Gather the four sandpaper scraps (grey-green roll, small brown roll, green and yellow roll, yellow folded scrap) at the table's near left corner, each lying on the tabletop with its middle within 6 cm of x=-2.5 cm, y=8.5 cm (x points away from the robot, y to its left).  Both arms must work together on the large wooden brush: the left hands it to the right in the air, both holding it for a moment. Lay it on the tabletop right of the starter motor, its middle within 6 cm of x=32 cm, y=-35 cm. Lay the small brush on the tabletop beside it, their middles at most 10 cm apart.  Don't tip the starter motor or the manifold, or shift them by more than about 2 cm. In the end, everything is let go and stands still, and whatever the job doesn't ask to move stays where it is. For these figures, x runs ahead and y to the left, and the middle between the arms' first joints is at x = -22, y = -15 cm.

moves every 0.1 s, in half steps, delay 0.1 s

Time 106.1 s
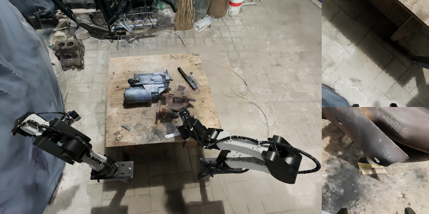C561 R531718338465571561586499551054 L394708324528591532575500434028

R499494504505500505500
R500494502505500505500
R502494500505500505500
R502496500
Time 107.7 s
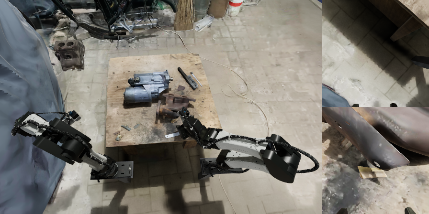C561 R531718339464570561586499551054 L394708324528591532575500434028

R502492500
R502492502
R500490502
R500490502
R502492500
R502492500
R502492500
R502492500
R494500509507500506500
R488510516511500508500
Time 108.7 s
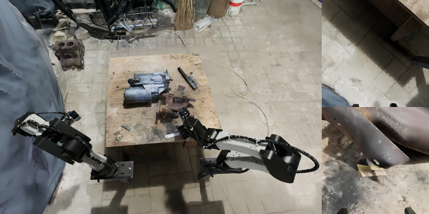C561 R531719338464570562586500551054 L394708324528591532575500434028

R481518525516500510507
R477526530518498510507
R475518532520498512506
R474502535521500515500
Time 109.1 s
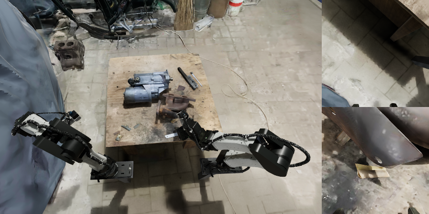C561 R530726340462567564585498552062 L394708324528591532575500434028

R469492539517500516500
R471492539514500513500
R477494532511500508500
R476496526507500508500
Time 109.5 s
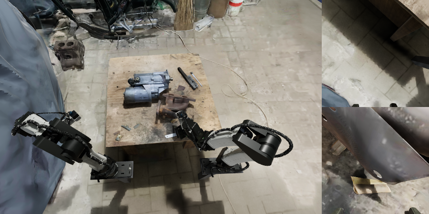C561 R527727345459562568586499552063 L394708324528591532575500434028

R479498522505498505500
R481502521
R484506519
R485510515
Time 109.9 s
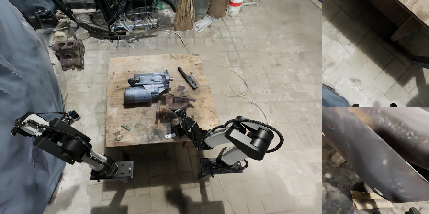C561 R526727347458559569586500552063 L394708324528591532575500434028

R490514510
R495518503
R498518500497500495500
R500518498495500495500
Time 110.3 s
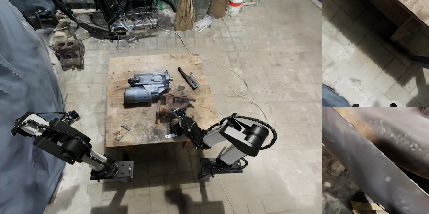C561 R524727349457556570585501552063 L394708324528591532575500434028

R503518496493500494500
R501518496493500494500
R503518496493500494500
R503518496493500494500
R503518496493500492500
R503518496493500492500
R503518496493500492500
R503518496493500494500
R501518496493500494500
R501518496493500494500
R503518496493500494500
R503518496493500494500
R503518496493500492500
R503518496493500492500
R503518496493500494500
R501518496493500494500
R503518496493500494500
R503518496493500492500
R503518496493500492500
R503518496493500494500
R501518496493500494500
R501518496493500494500
R503518496493500494500
R503518496493500494495
R503518496493500494495
R503518496493500492493
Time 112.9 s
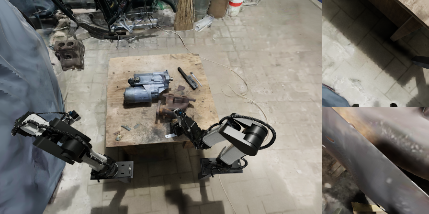C561 R524727349457556570585501552059 L394708324528591532575500434028

R503518496493500492493
R503518496493500492493
R503518496493500494493
R503518495493500494493
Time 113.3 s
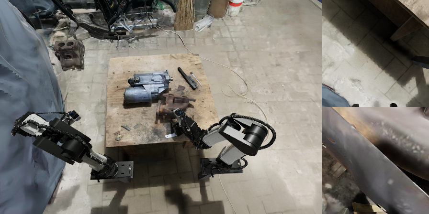C561 R524727349457557570585501552049 L394708324528591532575500434028

R505518495495500495493
R506518493495500495493
R506518493495500495493
R506518493493500494493
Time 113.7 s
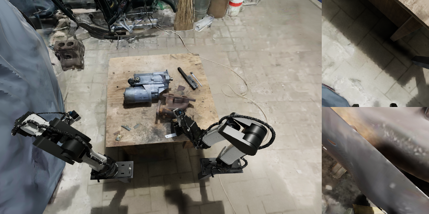C561 R523727349456556570585501552040 L394708324528591532575500434028

R506518493493500492493
R506518493493500492493
R506518493493500492495
R508518493493500494495
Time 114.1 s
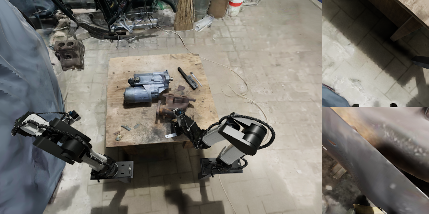C561 R523727349456556570585501552039 L394708324528591532575500434028

R511498486493500494506
R516478481495500495500
R526460465495500495500
R530446455
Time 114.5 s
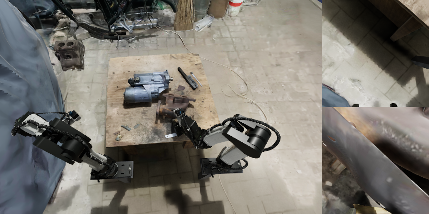C561 R525725348458559569585500552039 L394708324528591532575500434028

R536446446
R543458440495504495500
R540486457493506492500
R532506474494508491500
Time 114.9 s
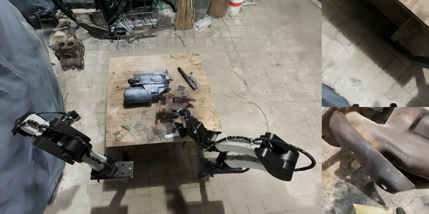C561 R528713340454556569584502555039 L394708324528591532575500434028

R522518490494508491500
R513508495498506498500
R506498499502506502500
R504492503503506505500
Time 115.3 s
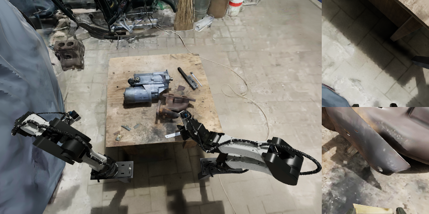C561 R530717339458561567584499554039 L394708324528591532575500434028

R504492503503506505500
R502492502503506505500
R501490504505506505500
R501490504505506505500
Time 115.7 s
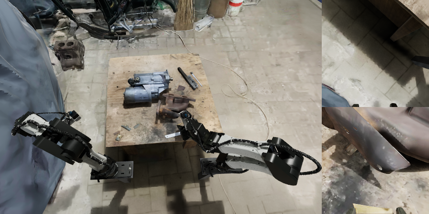C561 R531717339458562567584499554039 L394708324528591532575500434028

R501490504505506505500
R501490504505506505500
R499490504505504505500
R499490504505504505500
R500490502503504505500
R500490502503504505500
R500490502503504505500
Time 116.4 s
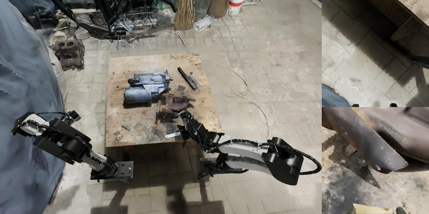C561 R531717339459562567585499553039 L394708324528591532575500434028

R500490502505504505500
R500490502505502505500
R499490504503502505500
R499490504503502505500
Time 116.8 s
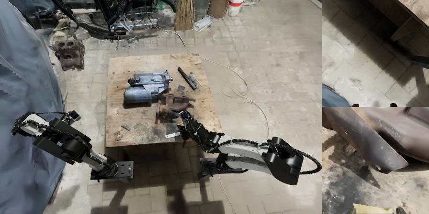C561 R531717339459561567585499553039 L394708324528591532575500434028

R499490504503502505500
R499490504503502505500
R499490504503502505500
R499490504503502505500
R476490499503500505500
R450490494503498505500
R424490490503494505500
R407482495505496507500
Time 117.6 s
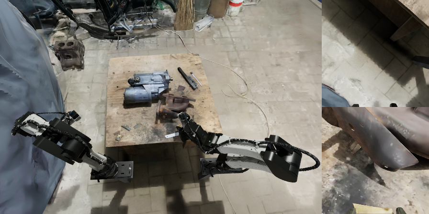C561 R527719336459564565583497555038 L394708324528591532575500434028

R400470499508498512500
R398470499508498512500
R400476499506498511500
R402482498504498509500
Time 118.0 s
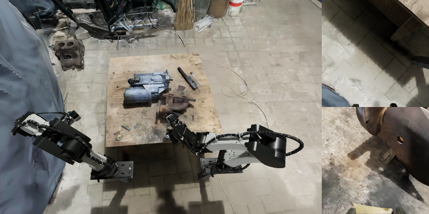C561 R512718334455562564581497559038 L394708324528591532575500434028

R403486496504496509500
R404488492504496509500
R402490492505496507500
R402494490503496507500
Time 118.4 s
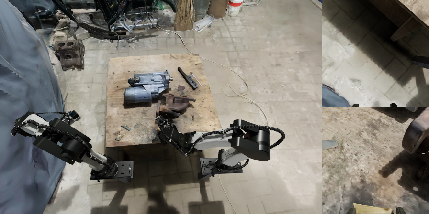C561 R499718332452562563578498562038 L394708324528591532575500434028

R402496490503496507500
R404500490503496507500
R404504488503494505500
R404506488501494504500
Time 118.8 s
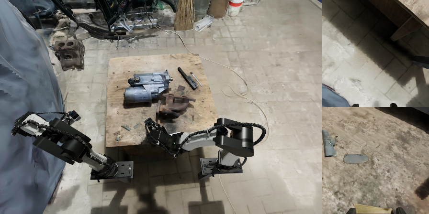C561 R484718329449561561576498565038 L394708324528591532575500434028

R405508486501494504500
R407512487502494502500
R435514488
R445520490500496498500
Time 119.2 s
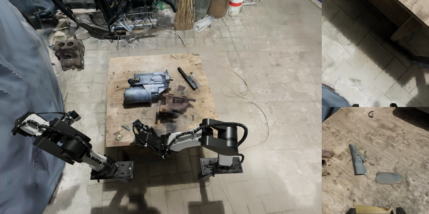C561 R470719327445559559574500568038 L394708324528591532575500434028

R453524490
R449526491501496496500
R461526490
R475532493
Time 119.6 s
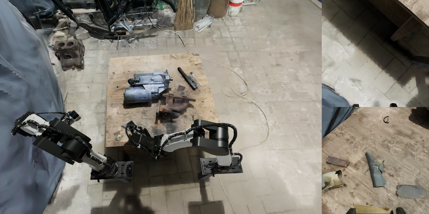C561 R464720326444558558572501569038 L394708324528591532575500434028

R483536494
R485540495
R485536495
R482528496
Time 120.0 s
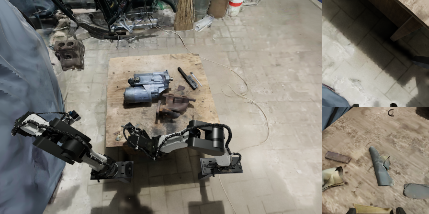C561 R464725326446561558572499569038 L394708324528591532575500434028

R478522497
R476520497
R478518497
R480514498
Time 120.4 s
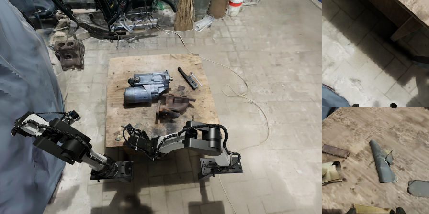C561 R463727326446561558572498569038 L394708324528591532575500434028

R482508498
R484508499
R484508499
R484508499
R484508499
R484508499
R484508499
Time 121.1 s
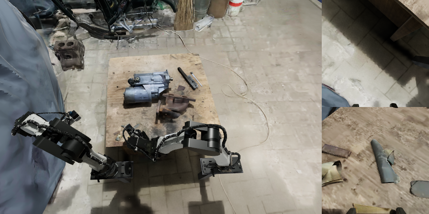C561 R462727326445560558572499569038 L394708324528591532575500434028

R488508498
R494508499
R500508500
R500508498
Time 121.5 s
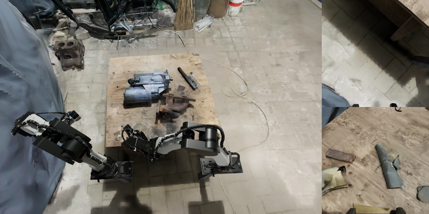C561 R460727326444559559572499569038 L394708324528591532575500434028

R500508498
R502508498
R502508498
R502508498
R502508498
R502508498
R502508498
R502508498
R502508498
R502508498
R502506498
R502508498
R502506498
R502506498498498498520
R502508498498498498520
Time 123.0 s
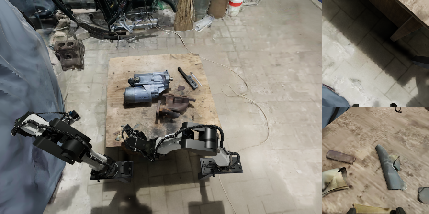C561 R460727326444559559572500569045 L394708324528591532575500434028

R502506498498498498513
R502506498
R505508497
R505508497
R513498488
R523488478
R536476465
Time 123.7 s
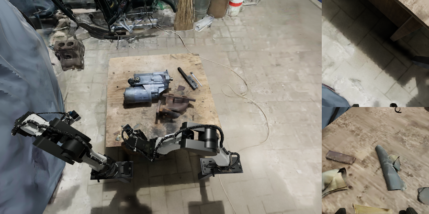C561 R460727325444558559573500569057 L394708324528591532575500434028

R550464457
R557450453
R558438459
R554428466
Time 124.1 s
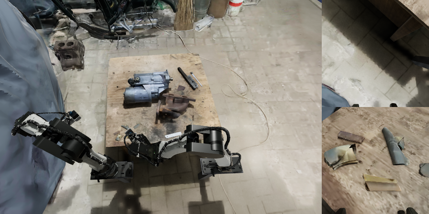C561 R466725317444561556570499571057 L394708324528591532575500434028

R556428469
R560434470
R562438468
R564440468
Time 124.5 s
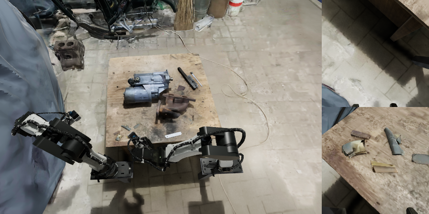C561 R471717310443560556570500571057 L394708324528591532575500434028

R566440469502506498500
R554456485502506498500
R543470499502506498500
R532484511503506496500
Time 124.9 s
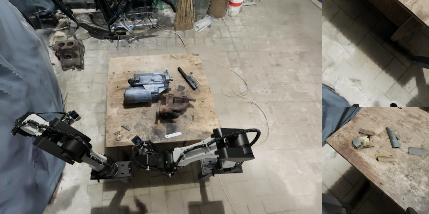C561 R475711305442559556570501571057 L394708324528591532575500434028

R530488512503506496500
R524484511
R522482511
R522482511
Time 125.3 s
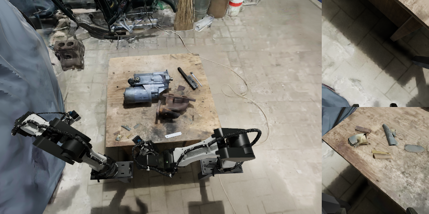C561 R476712305444560557571499571057 L394708324528591532575500434028

R520482510
R521482508
R521482508
R521482508
R521480508
R520482510
R517482508
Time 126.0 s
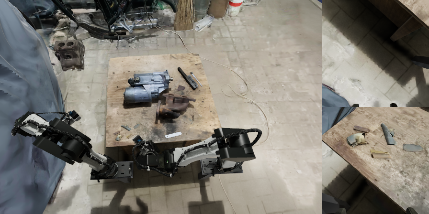C561 R477711305444560557571499570057 L394708324528591532575500434028

R515484507
R515484507
R515484507
R515484507
R515484507
R515484507
R515484507
R511484506
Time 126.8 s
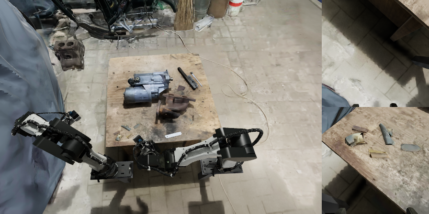C561 R478710306444560558571498570057 L394708324528591532575500434028

R505490505
R503500505
R504504503
R504502503
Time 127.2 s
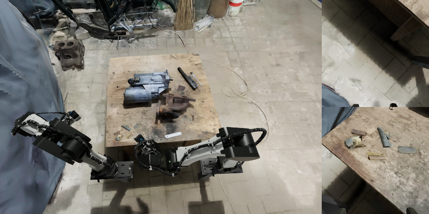C561 R479709306444559558571499570057 L394708324528591532575500434028

R502502502
R502502502
hold
hold
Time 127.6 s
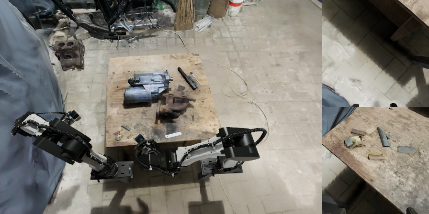C561 R479709306444559558572499570057 L394708324528591532575500434029

hold
hold
hold
hold
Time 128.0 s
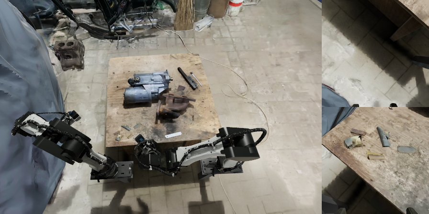C561 R479709306444559558572499570057 L394708324528591532575500434029

hold
hold
hold
hold
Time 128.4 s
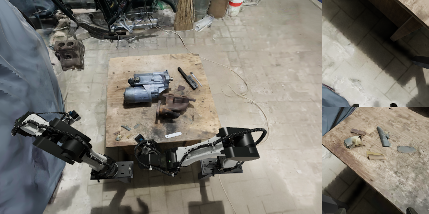C561 R479709306444559558572499570057 L394708324528591532575500434029

done
